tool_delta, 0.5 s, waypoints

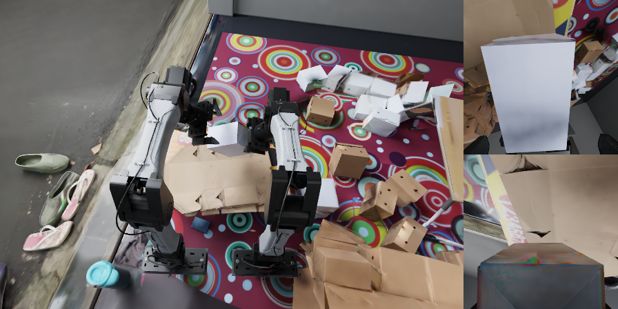R 66 696 476, -44 86 25, -4 26 -97, 69. L -35 614 469, 59 77 22, 6 -32 95, 92. Camera 1067, 2 85 52, 100 -2 0

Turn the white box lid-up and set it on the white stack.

R501500499500501500497 L508490549504501495500
